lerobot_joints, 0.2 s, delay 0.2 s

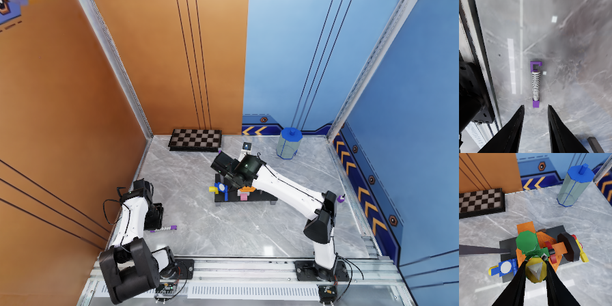R joints 58 114 118 -77 41 64, 321 -1 246, 68 -17 -71, -22 -97 1, 27. L joints 21 68 44 -66 1 -74, 159 365 76, 1 -1 -100, 99 10 1, 36. Camera -131 52 897, 64 1 -77, 1 -100 -1
{"right_j1.pos": 57.6, "right_j2.pos": 114.0, "right_j3.pos": 118.0, "right_j4.pos": -76.5, "right_j5.pos": 40.6, "right_j6.pos": 63.8, "right_grip.pos": 29, "left_j1.pos": 20.6, "left_j2.pos": 68.2, "left_j3.pos": 43.9, "left_j4.pos": -65.8, "left_j5.pos": 0.7, "left_j6.pos": -74.4, "left_grip.pos": 38}

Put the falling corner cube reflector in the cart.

{"right_j1.pos": 57.6, "right_j2.pos": 113.3, "right_j3.pos": 117.7, "right_j4.pos": -76.2, "right_j5.pos": 40.4, "right_j6.pos": 63.8, "right_grip.pos": 0, "left_j1.pos": 20.6, "left_j2.pos": 68.2, "left_j3.pos": 43.9, "left_j4.pos": -65.8, "left_j5.pos": 0.7, "left_j6.pos": -74.4, "left_grip.pos": 39}
